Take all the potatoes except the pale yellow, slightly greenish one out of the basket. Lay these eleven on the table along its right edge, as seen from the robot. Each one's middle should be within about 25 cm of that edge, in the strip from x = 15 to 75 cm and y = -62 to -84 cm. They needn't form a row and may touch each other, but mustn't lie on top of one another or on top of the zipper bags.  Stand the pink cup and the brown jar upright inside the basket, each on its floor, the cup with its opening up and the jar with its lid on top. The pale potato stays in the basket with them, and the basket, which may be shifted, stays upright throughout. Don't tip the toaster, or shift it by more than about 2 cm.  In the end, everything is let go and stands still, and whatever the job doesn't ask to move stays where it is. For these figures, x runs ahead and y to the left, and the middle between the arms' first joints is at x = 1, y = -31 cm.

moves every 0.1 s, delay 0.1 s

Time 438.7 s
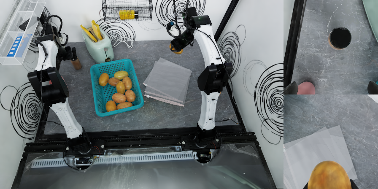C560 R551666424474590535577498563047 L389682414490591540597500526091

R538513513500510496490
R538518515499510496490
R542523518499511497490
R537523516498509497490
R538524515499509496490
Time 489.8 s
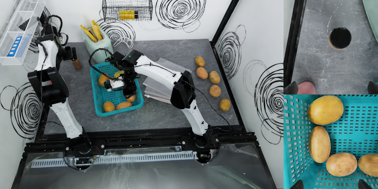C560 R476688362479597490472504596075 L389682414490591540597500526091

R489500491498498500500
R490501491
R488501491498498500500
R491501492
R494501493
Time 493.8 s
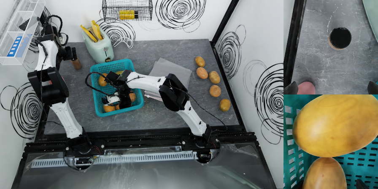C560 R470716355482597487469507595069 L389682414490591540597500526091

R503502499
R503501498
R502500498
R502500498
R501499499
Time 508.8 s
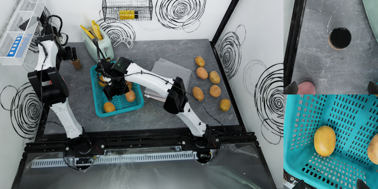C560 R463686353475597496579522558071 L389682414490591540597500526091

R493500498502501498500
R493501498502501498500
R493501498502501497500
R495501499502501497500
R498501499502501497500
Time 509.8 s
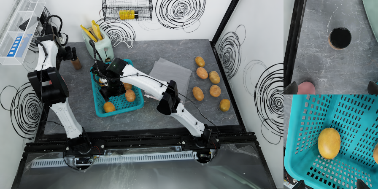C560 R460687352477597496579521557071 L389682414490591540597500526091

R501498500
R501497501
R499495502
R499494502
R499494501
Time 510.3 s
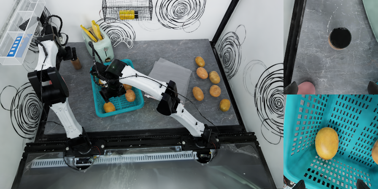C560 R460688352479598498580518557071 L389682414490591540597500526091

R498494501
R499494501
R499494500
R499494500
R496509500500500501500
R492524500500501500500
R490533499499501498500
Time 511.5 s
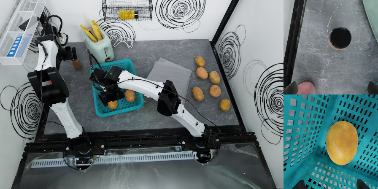C560 R456699352477597499580520556071 L389682414490591540597500526091

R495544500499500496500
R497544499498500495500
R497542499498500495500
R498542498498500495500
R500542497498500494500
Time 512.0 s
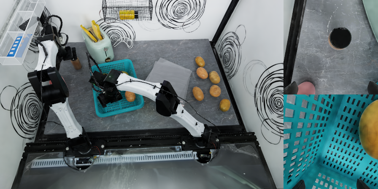C560 R453704353475597500580521556071 L389682414490591540597500526091

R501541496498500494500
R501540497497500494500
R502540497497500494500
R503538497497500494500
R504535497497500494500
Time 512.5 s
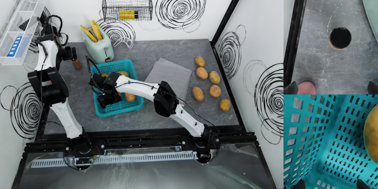C560 R452708353475597500580520556071 L389682414490591540597500526091

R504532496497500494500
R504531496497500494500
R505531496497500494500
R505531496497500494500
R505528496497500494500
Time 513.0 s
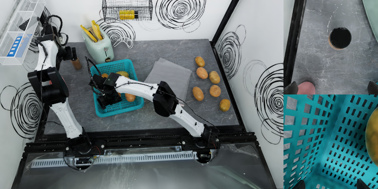C560 R453713352478598499581519556071 L389682414490591540597500526091

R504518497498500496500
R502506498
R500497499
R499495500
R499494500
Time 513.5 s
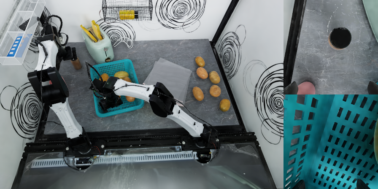C560 R454717352482598497581517556071 L389682414490591540597500526091

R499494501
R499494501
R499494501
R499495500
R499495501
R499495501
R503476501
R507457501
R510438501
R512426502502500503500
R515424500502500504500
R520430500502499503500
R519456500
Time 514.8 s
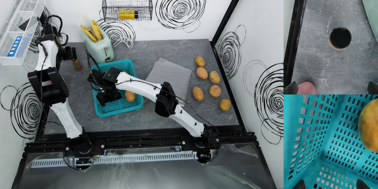C560 R455693351475597500580521556071 L389682414490591540597500526091

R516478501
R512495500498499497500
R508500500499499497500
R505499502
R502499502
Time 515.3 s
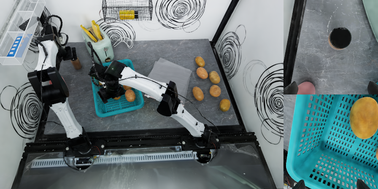C560 R459687351477597500580519556071 L389682414490591540597500526091

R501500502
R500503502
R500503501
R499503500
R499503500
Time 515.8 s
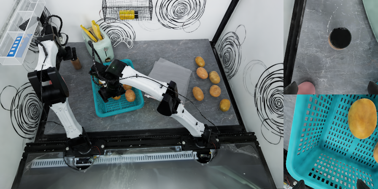C560 R459687352476597500580519557071 L389682414490591540597500526091

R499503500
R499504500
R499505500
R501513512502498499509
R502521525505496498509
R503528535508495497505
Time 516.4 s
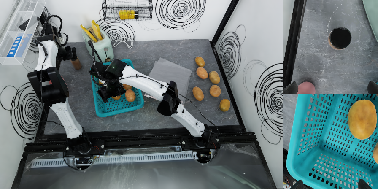C560 R459688353477597500579519558079 L389682414490591540597500526091

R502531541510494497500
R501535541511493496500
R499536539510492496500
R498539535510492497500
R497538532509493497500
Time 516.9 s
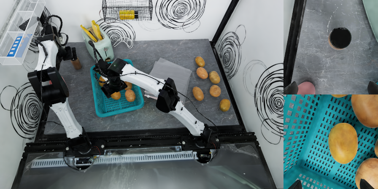C560 R460701369480598509575509565079 L389682414490591540597500526091

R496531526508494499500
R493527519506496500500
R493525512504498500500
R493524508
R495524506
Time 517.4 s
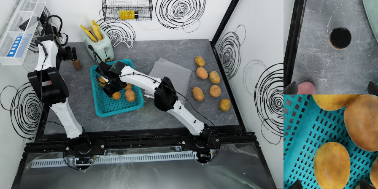C560 R458709375480597513572506569079 L389682414490591540597500526091

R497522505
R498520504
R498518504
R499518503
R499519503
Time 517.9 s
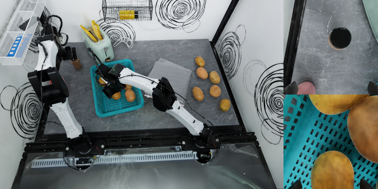C560 R457712375479597514572506569079 L389682414490591540597500526091

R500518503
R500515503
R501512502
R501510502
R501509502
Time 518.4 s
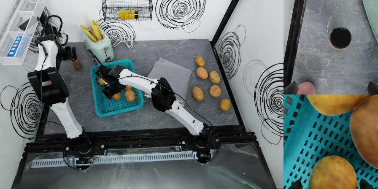C560 R457715376479597514572506569079 L389682414490591540597500526091

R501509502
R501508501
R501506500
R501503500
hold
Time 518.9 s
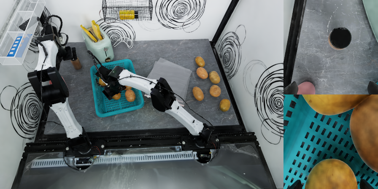C560 R457717376480597514572504569079 L389682414490591540597500526091

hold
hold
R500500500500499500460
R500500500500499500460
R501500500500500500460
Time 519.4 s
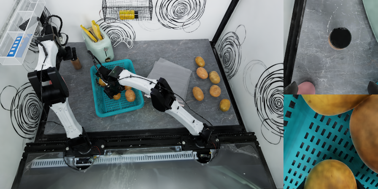C560 R457717376480597515572504569055 L389682414490591540597500526091

R500499499500500500463
R500499500500500500464
R500498500500500500464
hold
R500498500
hold
R500498500
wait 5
R504474497
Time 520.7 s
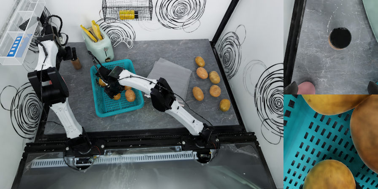C560 R457717376481597514572504569055 L389682414490591540597500526091

R507451495
R515431492500501501490
R523422490
R540426485499504499490
R549422484500506500490
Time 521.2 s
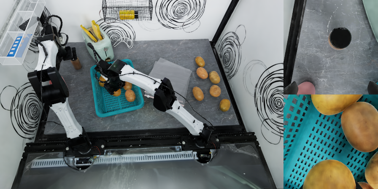C560 R462701374483598513573503569055 L389682414490591540597500526091

R536437489501506502490
R539442490502507504490
R544450489501509503490
R550460486500509501490
R546458490502510503490
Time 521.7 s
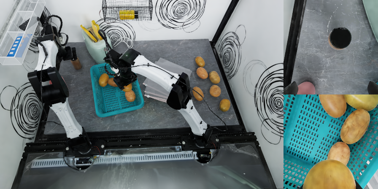C560 R482680370485598514579503562055 L389682414490591540597500526091

R542461491503509504490
R531471492503507504490
R533479492502507503490
R537484491502508503490
R542484491502509503490
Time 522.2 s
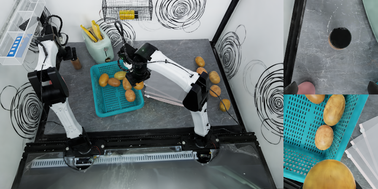C560 R495674368487598514583503556055 L389682414490591540597500526091

R532482494504508504490
R530485496505507505490
R533492495505508505490
R541498493503509504490
R532494496504508505490
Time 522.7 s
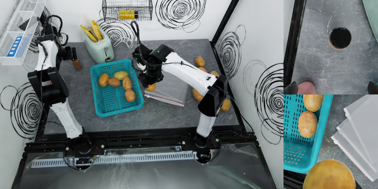C560 R514674365490598515589502546055 L389682414490591540597500526091

R529495496505507505490
R529500495505507505490
R537506493504508504490
R530502496504507504490
R528502497505506505490
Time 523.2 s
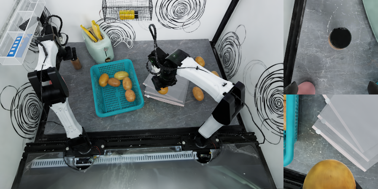C560 R527676363491598517593502538055 L389682414490591540597500526091

R528504496505506505490
R536508493505506504490
R528504495504505504490
R526504495505504504490
R527506495505504504490
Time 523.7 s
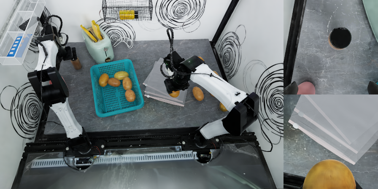C560 R541679361492598520596502529055 L389682414490591540597500526091

R535511492504505504490
R527506493504504504490
R525506494504503504490
R526508494504502504490
R533512492504503504490
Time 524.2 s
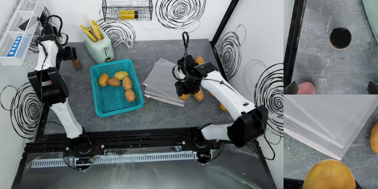C560 R555684359494597522598502519055 L389682414490591540597500526091

R525508493504502504490
R523508494504501504490
R525510495504500503490
R532515493504501503490
R523511494505500503490
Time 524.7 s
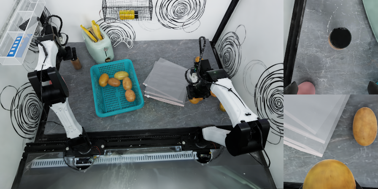C560 R571689356496598522600502509055 L389682414490591540597500526091

R520513496505498503490
R521517498506498503490
R527523497505500502490
R520518498505498502490
R514521502507497502490
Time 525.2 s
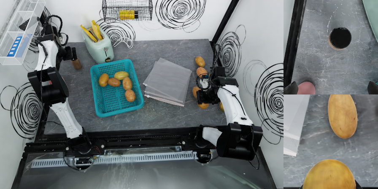C560 R584697352497598521600503502055 L389682414490591540597500526091

R511525504508497502490
R509527503507498502490
R505525506507497501490
R500521510507496501490
R497520510506497501490
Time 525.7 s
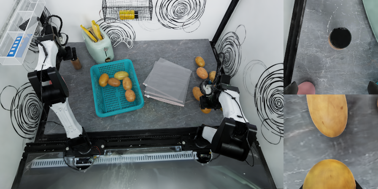C560 R588707351497597522600503503055 L389682414490591540597500526091

R497518509506498502490
R497514508506499502490
R497512507506499502490
R496510507505499502490
R496510506505499502490
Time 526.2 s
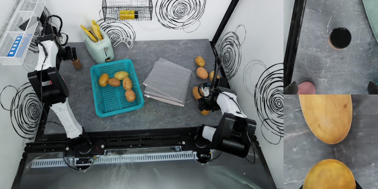C560 R589713352497597523600502504055 L389682414490591540597500526091

R496510505504499502490
R496511504504499502490
R495508504504499502490
R495505504504499502490
R495502504504499502490
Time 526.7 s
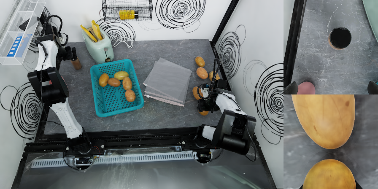C560 R589716352497597524600502504055 L389682414490591540597500526091

R495501503504499502490
R495502502503499503490
R495502502503499503490
R495501502503499502490
R497500502
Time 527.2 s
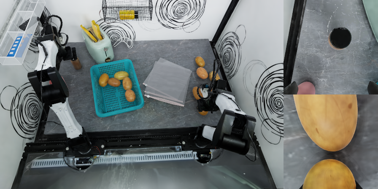C560 R588717353495597525600504504055 L389682414490591540597500526091

R498499502
R500498501
hold
hold
hold
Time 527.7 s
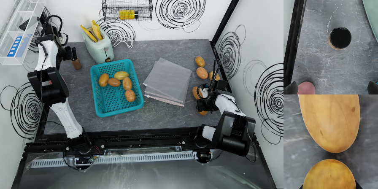C560 R588716353495596528600504505055 L389682414490591540597500526091

hold
R500500499499500500522
R500500499499500500522
R500500499499500500519
hold
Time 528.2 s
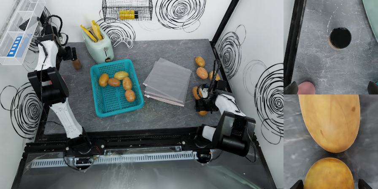C560 R588716353495596528600504505075 L389682414490591540597500526091

hold
hold
R500476496
R500451493
R497429494502497499500
R492423492502494499500
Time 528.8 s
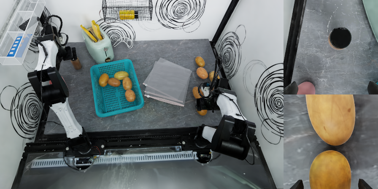C560 R588704354496595531600503505075 L389682414490591540597500526091

R480439487498491500500
R471454486495490501500
R462471491495490501500
R461479497497493500500
R471486500498497500500
